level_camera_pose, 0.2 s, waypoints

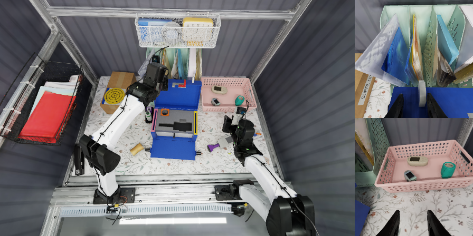R 288 696 365, 1 42 91, 99 10 -5, 36. L -83 563 512, 3 55 84, 100 0 -4, 33. Camera 850, 1 89 46, 100 -1 0
R572674341501542591599510495036 L479641378503555584600500496033

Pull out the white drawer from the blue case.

R564672336503551586599509491036 L480636373506554584600499494033
